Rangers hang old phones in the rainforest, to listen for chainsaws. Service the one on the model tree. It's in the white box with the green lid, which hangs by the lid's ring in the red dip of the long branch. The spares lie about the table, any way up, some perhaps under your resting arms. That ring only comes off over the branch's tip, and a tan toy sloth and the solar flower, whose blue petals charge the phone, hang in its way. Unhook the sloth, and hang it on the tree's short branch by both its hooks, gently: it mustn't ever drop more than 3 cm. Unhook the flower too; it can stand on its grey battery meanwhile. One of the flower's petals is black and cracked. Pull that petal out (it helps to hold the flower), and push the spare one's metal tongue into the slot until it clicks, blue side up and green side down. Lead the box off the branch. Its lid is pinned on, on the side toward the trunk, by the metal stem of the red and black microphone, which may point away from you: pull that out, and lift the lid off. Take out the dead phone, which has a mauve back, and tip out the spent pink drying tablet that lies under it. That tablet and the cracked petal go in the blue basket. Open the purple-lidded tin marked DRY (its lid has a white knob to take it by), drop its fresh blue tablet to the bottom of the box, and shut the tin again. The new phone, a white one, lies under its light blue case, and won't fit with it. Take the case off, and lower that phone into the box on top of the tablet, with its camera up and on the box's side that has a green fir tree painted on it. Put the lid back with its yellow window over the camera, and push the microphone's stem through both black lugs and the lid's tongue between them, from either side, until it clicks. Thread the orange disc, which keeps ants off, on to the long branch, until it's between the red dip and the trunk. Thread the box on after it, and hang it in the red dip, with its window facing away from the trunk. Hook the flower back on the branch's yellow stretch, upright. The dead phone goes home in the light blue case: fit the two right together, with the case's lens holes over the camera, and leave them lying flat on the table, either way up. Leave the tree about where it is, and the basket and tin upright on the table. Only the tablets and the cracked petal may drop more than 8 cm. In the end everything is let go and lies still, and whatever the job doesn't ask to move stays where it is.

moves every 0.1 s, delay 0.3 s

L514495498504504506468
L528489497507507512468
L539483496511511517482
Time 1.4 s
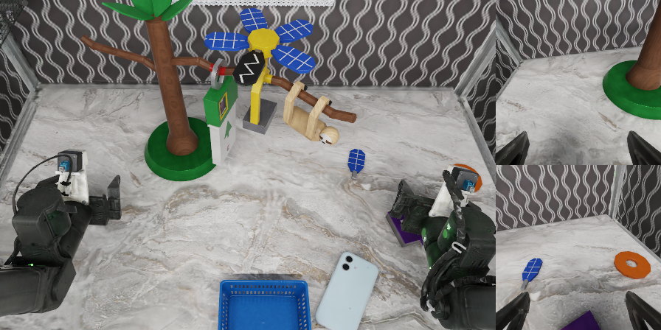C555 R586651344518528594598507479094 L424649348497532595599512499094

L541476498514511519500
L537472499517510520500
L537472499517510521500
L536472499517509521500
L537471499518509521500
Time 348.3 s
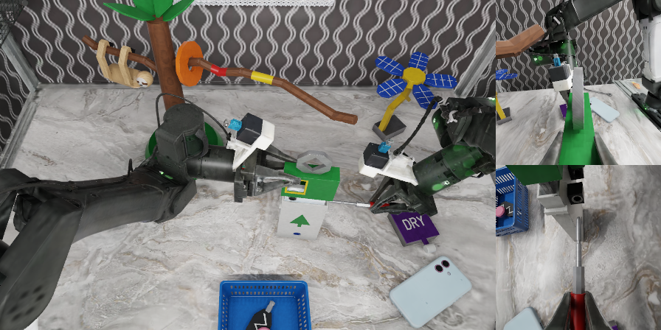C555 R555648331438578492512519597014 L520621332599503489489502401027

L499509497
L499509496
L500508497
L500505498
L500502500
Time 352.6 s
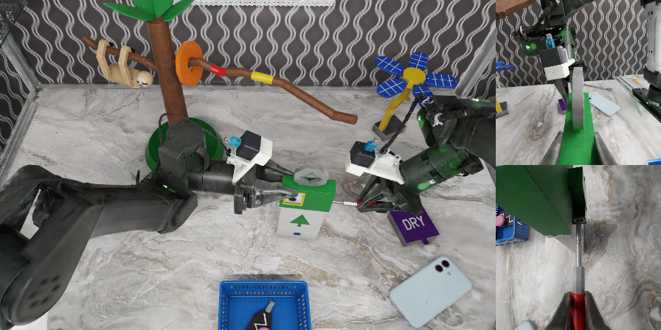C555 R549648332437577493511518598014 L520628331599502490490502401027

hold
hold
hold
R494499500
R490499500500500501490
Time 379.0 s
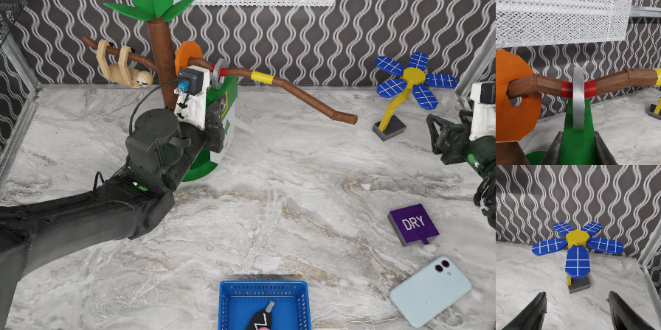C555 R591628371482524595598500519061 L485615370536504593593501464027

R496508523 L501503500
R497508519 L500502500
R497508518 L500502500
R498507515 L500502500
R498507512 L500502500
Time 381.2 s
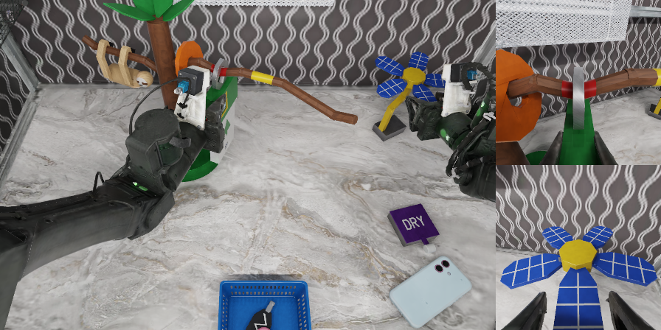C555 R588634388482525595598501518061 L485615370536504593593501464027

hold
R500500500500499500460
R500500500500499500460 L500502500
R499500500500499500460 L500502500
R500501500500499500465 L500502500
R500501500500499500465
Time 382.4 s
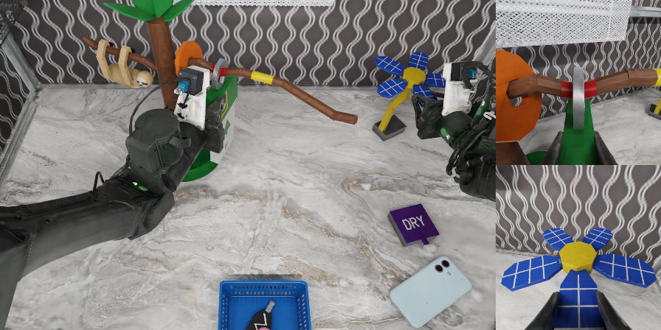C555 R588633388482525595598501518036 L485615370536504593593501464027

R498445495505499498490
R499447496508499498490
R499449497510499498490
R499451498511499497490
R498453498511499497490
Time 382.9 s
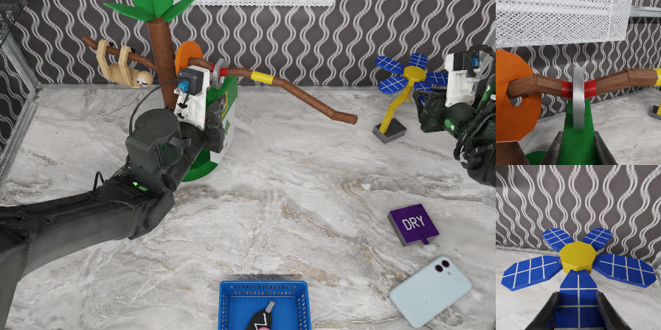C555 R588631388482533593598504518036 L485615370536504593593501464027

R499451499512499497490
R500450499513499497490
R500453500513499497490
R499462501511499498490
R499476501508499498490
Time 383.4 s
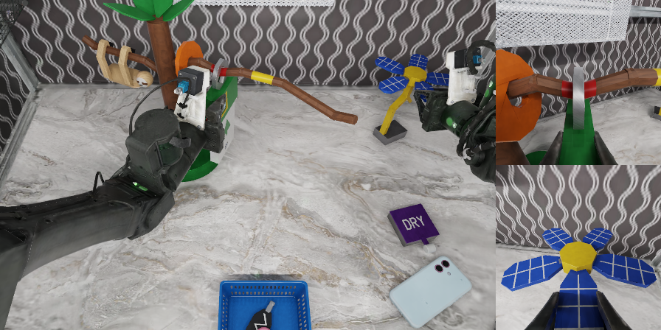C555 R588629388482534592598505518036 L485615370536504593593501464027

R500492502504500499490
R500503501
R500506501
R501506500
R502507500
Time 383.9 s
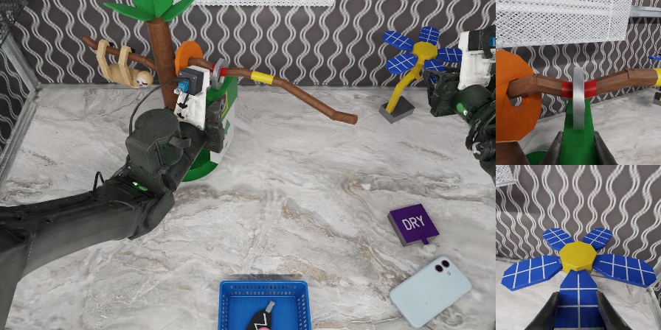C555 R587617388481524595598501519036 L485615370536504593593501464027

R501507500
R501507500
R501508500
R501508500
R501508500
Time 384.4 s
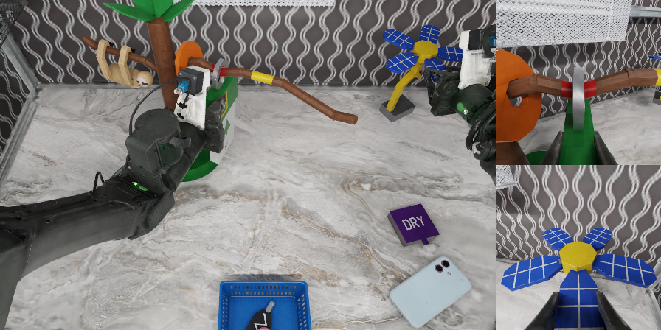C555 R587617388481523595598500519036 L485615370536504593593501464027

R501508500 L500501500499500500531
R501508500 L500501500499500500531
R501507500 L500501500500500500527
R501506500
R500504501 L500497500
R500504501 L500497501
R500503501 L500496501
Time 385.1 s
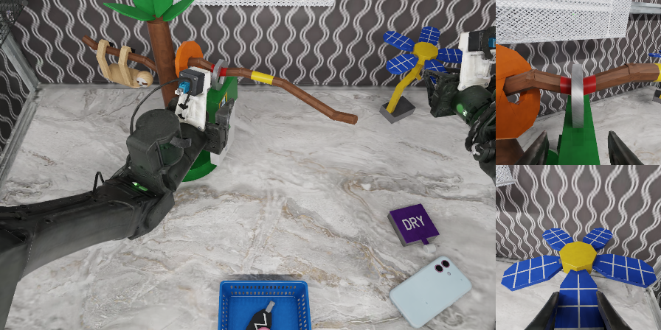C555 R587617388482524595598500519036 L485616370537506593593501463057

R500495487 L497497494
R499487473500498500490 L495497487501499500500
R497479460 L492497481
R497469465502497500490 L494491485
R498459464504496499490 L495489485
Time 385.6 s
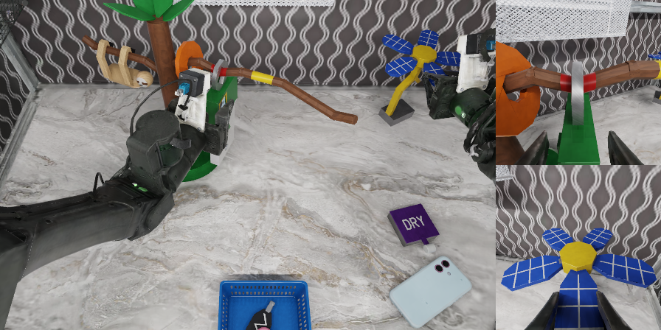C555 R587620387482526595598501519036 L484617369537507593593501463057

R497462462504496499490 L495490484
R496471454501495500490 L494494480
R495482462499496500490 L496492484
R494483463498495500490 L497491485
R494483461498495500490 L498491485
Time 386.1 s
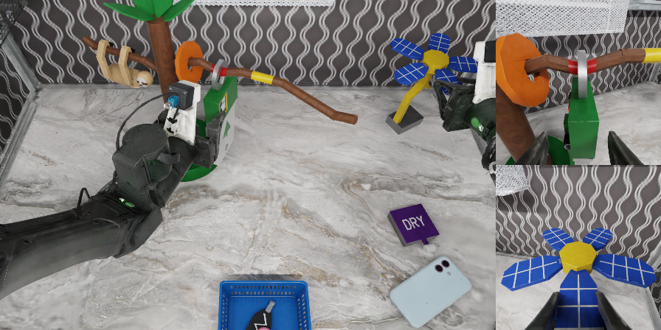C555 R587612374481523595598500520036 L480618363536508593593502464057

R495483454497495501490 L496493483
R495485462497496501490 L498492487
R493484462498495501490 L498493489
R492487460497495501490 L499495491
R493488453496494501490 L498497489
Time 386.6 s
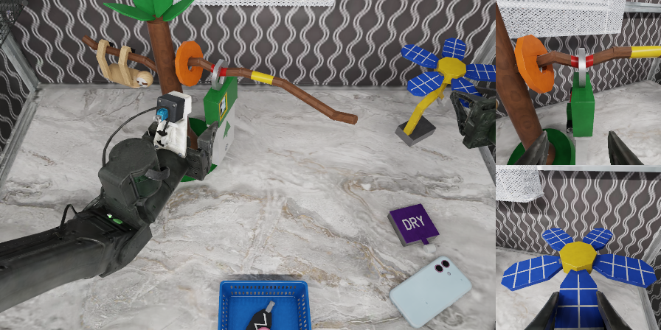C555 R587605361479523595598499521036 L478616357536507593593501464057

R493491462496495501490 L500496491
R491489462496494501490 L501495494
R489492460495494502490 L502496497
R490491454494494503490 L502497498
R490490462496494502490 L502497498
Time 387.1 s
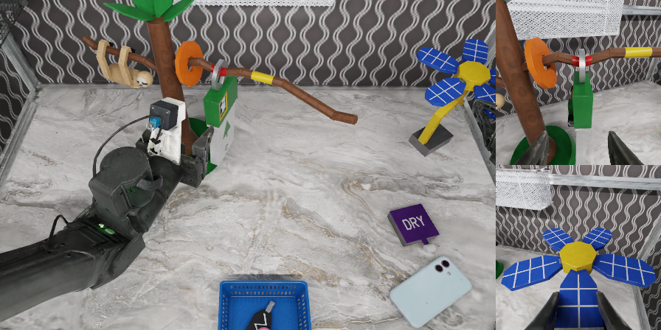C555 R588596348478521595597498523036 L477616353536506593593501464057

R477488469496491502490 L502498498
R464487476496489502490 L502498499
R456482476496488502490 L500498499
R464481479498490502490 L500497500
R466479479499491501490 L500498500
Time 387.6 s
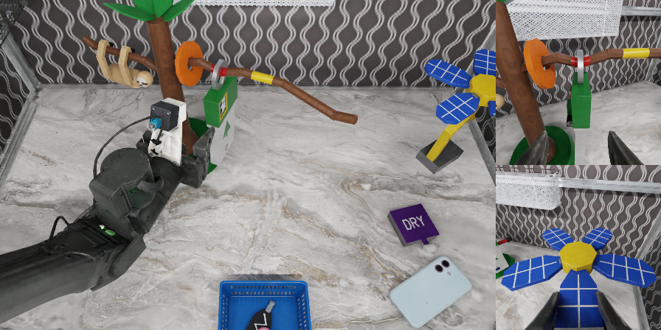C555 R586592336475523594597498526036 L477616353536506593593501464057

R465481480498491502490
R459482479497490502490
R466485481496492502490
R470483479497494502490
R470482478497494502490
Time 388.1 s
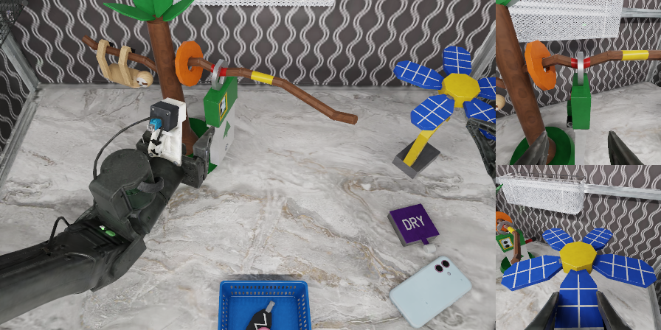C555 R572586331463523590592498538036 L477615353535505593593501465057

R464481476496493502490
R471484479497494502490
R474484477497495502490
R475485476497495501490
R469482473496494501490
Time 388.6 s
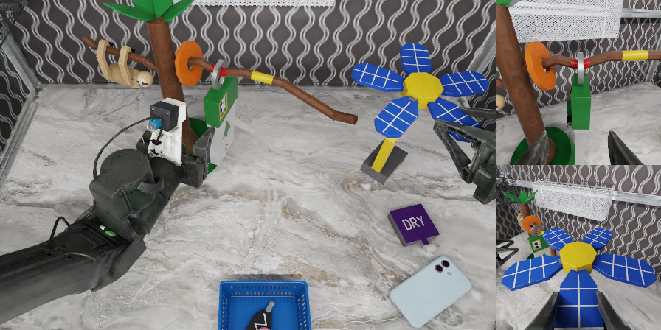C555 R557580325452523585587498550036 L477615353535505593593501465057

R476483476497495501490
R479483475498496501490
R479484475497496501490
R474482472497495501490
R480484476498496501490
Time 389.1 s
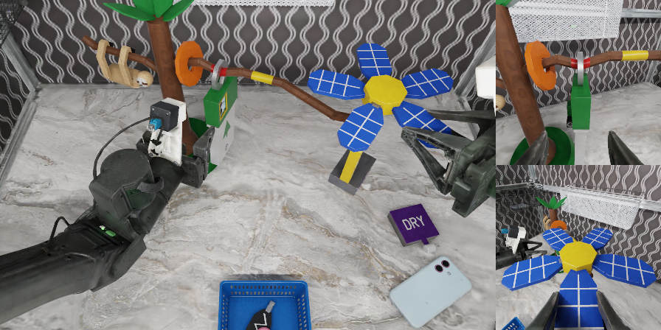C555 R545575318442523578580499560036 L477615353535505593593501465057

R480485481498497501490
R477488485497496500490
R476489487497496500490
R480494503498497501490
R487502522499500500490
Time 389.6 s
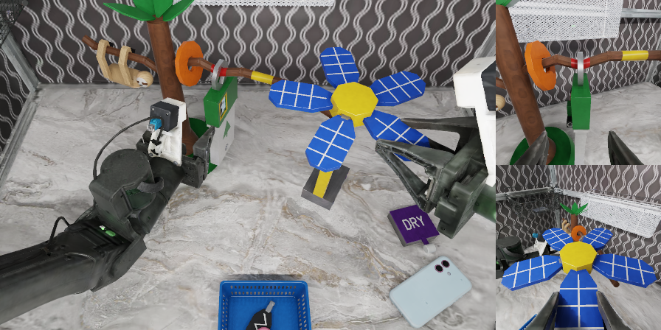C555 R533569309434523572574499568036 L477615353535505593593501465057

R489505535500501501490
R491500528
R487498526503498503490
R485498526504496503490
R482499533505495503490
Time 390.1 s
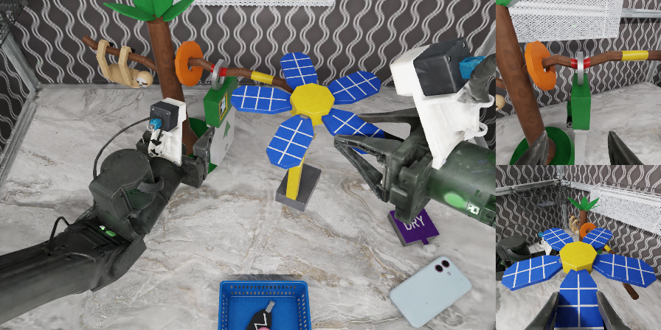C555 R524572315432528568571501570036 L477615353535505593593501465057

R486499527504496502490
R485500526504495502490
R485499526504495502490
R483498530505495503490
R486496524504496502490
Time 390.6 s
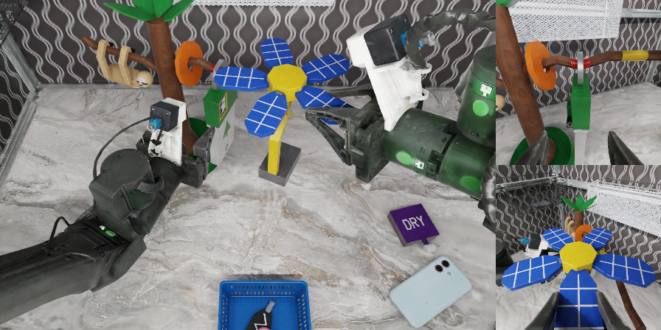C555 R519577327431528567570502571036 L477615353535505593593501465057

R489491520505496503490
R491483515506496504490
R492478514508496504490
R493478513507496504490
R494479509507496503490
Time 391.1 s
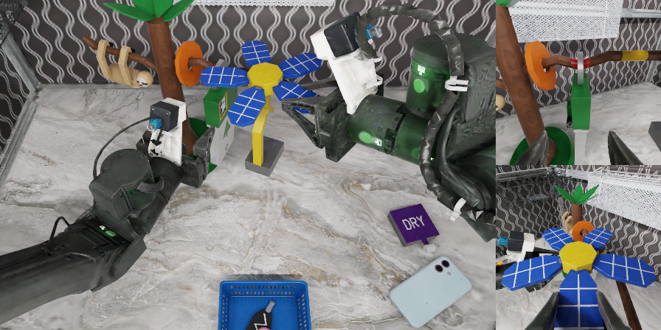C555 R513585338430531564568503573036 L477615353535505593593501465057

R496479507506497503490
R496480506506497503490
R496480506505497503490
R496481506505497503490
R496481506505497503490
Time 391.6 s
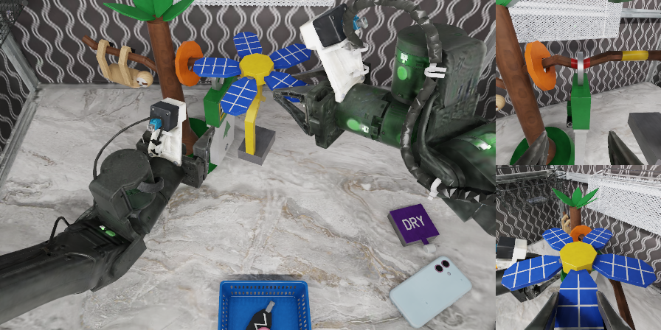C555 R511585343428529563567502575036 L477615353535505593593501465057

R498481504505498502490
R499480501505498502490
R500479500505498502490
R500478499505498503490
R500479499505498503490
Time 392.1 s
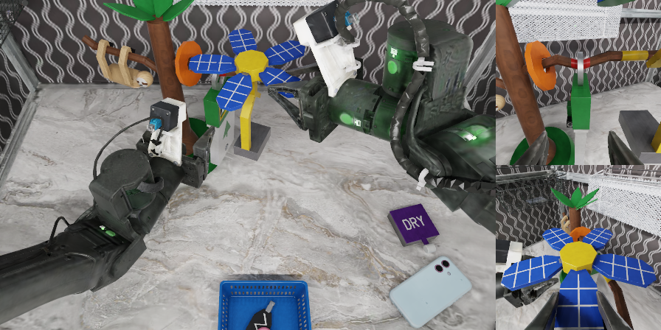C555 R509586346427529562566503575036 L477615353535505593593501465057

R501480499505498503490
R501482499504498502490
R500488499503499501490
R500494498
hold
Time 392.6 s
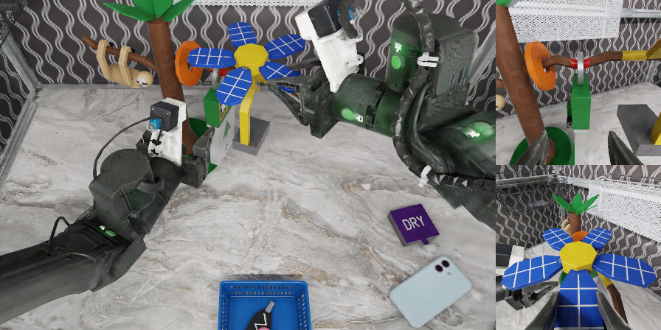C555 R509583346426526563565502576036 L477615353535505593593501465057

R500503498
R500503498
R500503498
R500503499
R500503499
R500503499
R500503499
R501503499
R501503499
R505502507
R508502515
R510500523
R511499529
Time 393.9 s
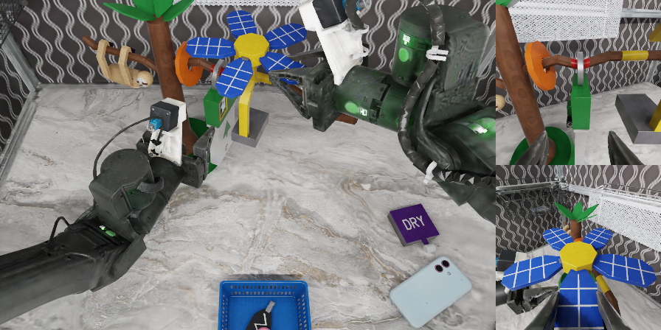C555 R509580346426524563564500576036 L477615353535505593593501465057

R510500529
R508501526
R504501517500497501490
R501505510500497501490
R499509504500497501490
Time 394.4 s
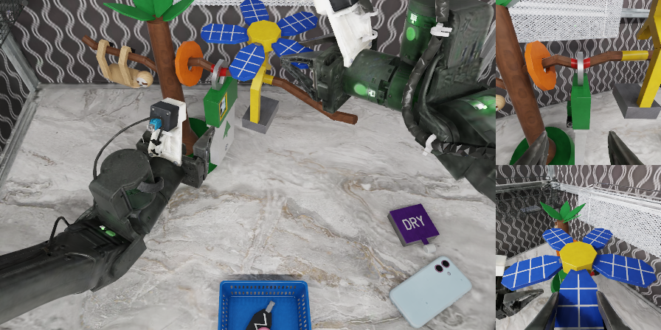C555 R514580355427524564566500575036 L477615353535505593593501465057

R498512503501497501490
R498515504
R499517504
R500510504
R500507504
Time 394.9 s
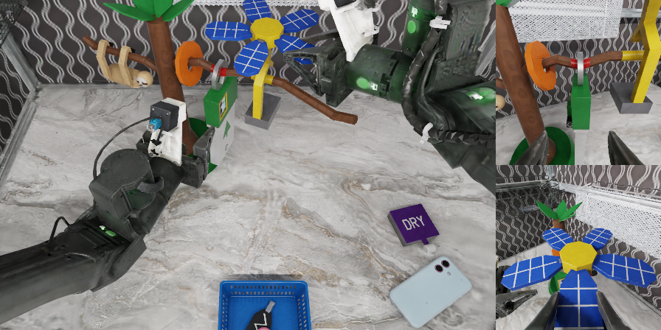C555 R514582357426524563565501576036 L477615353535505593593501465057

R500506504
R500510503
R501510503
R501507502
R501506501
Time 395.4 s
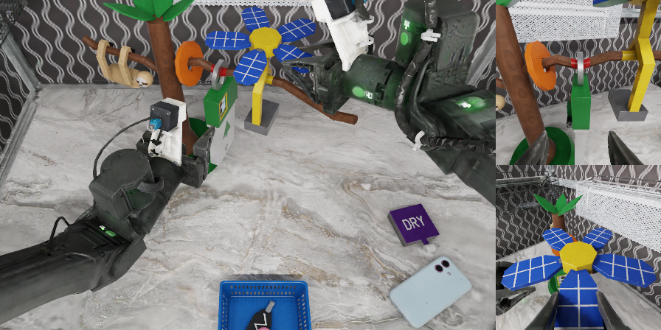C555 R514586358426525563565501576036 L477615353535505593593501465057

R500505501
R500505501
R501505501
R500505500
R500504500
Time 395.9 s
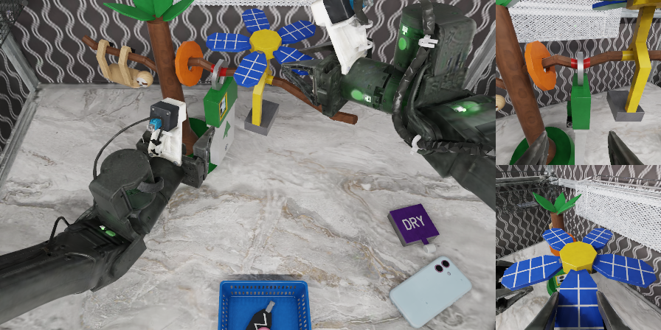C555 R514587358426524563565500576036 L477615353535505593593501465057

R499503500
R499503499
R499503499
R499503499
R499503499
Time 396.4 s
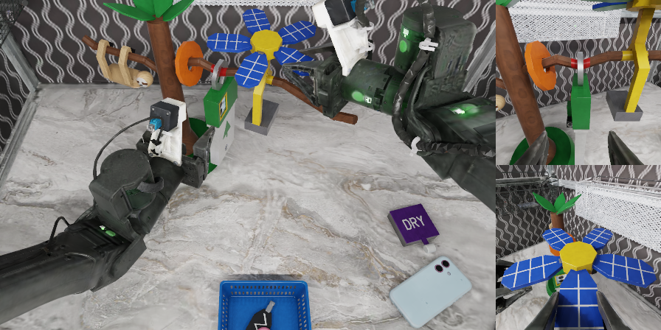C555 R515588359426523563565500576036 L477615353535505593593501465057

R499503499
R499503499
R499502499
R499502499
R499502499
R499502499
R499502499499500500527
R500502500499500500527
R500502500499500500524
R502506501497501499500
R502507501497502498500
R502507501497502498500
R503507502497502498500
R513503494497502498500
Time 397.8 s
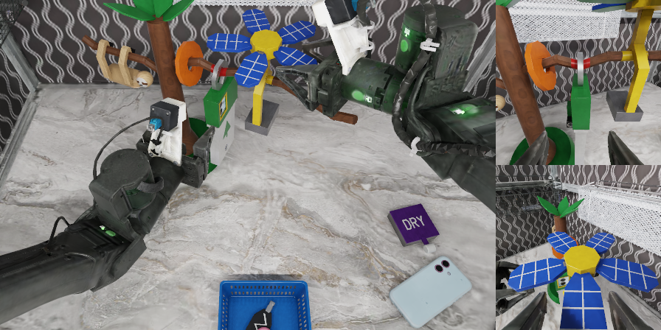C555 R514587358424521562563499578061 L477615353535505593593501465057

R522499485498502499500
R530494478
R531491474
R521493479
R515499482498497499500
R512506486497497499500
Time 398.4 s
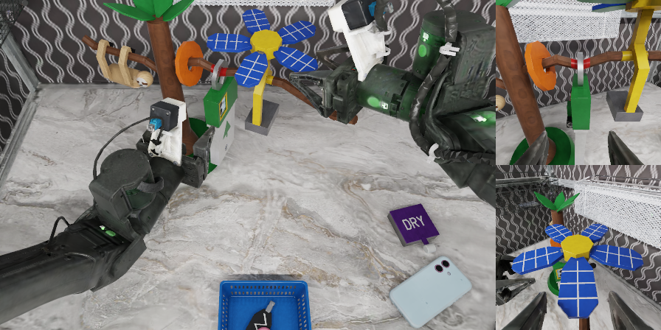C555 R520586355426523564565501576061 L477615353535505593593501465057

R512509487496498499500
R511507487497498499500
R508504489
R507503491
R506504492
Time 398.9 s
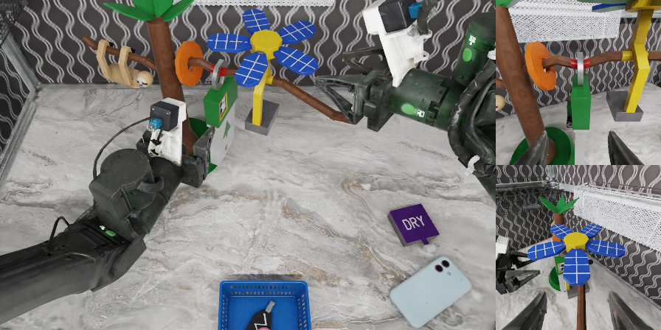C555 R527583349426522564565500576061 L477615353535505593593501465057

R507505492
R508505491
R507505492
R504506494
R501507496
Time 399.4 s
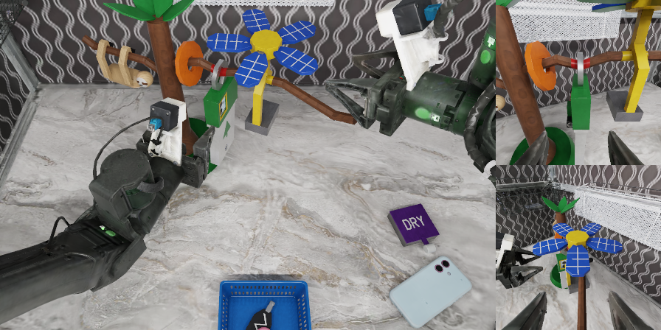C555 R530582346426522563565500576061 L477615353535505593593501465057

R501508497
R501507498
R501507498
R501505498
R500504499
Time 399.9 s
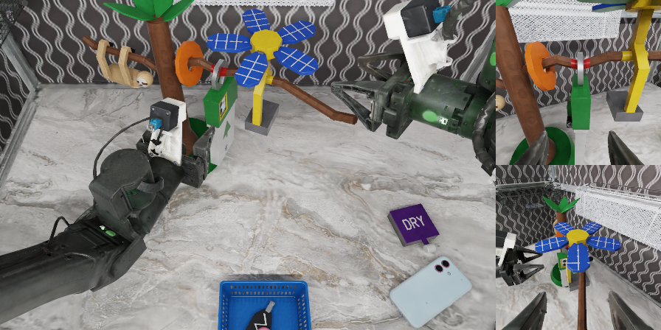C555 R531581345426522563565500576061 L477615353535505593593501465057

hold
hold
hold
hold
hold
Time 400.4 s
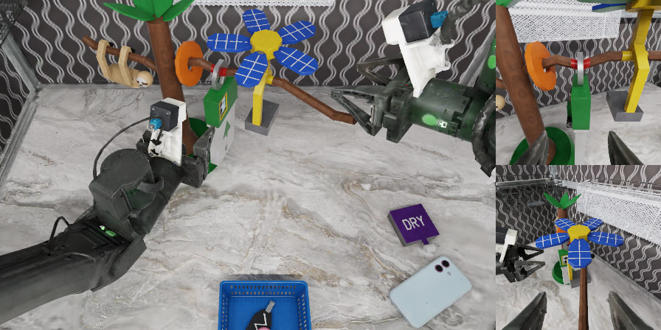C555 R531583345425524562564501577061 L477615353535505593593501465057

hold
hold
hold
hold
hold
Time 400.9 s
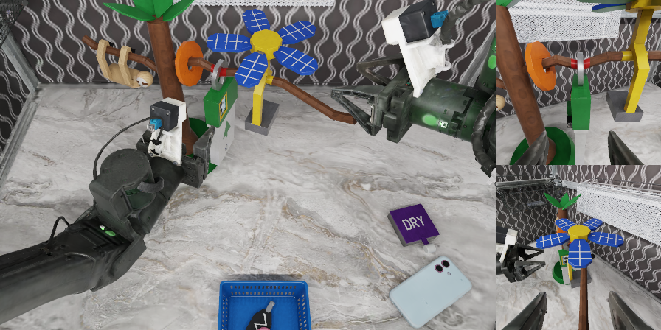C555 R531583345425524562564501577061 L477615353535505593593501465057

hold
hold
hold
hold
hold
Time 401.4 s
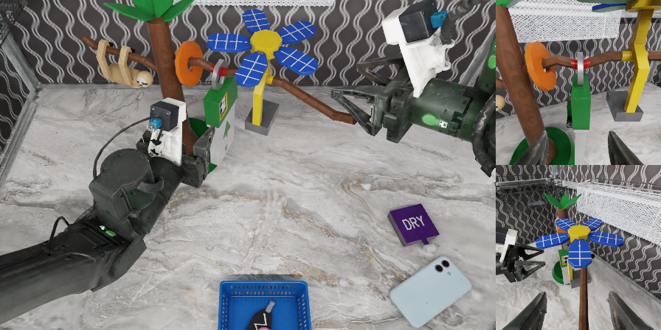C555 R531583345425524562564501577061 L477615353535505593593501465057

done
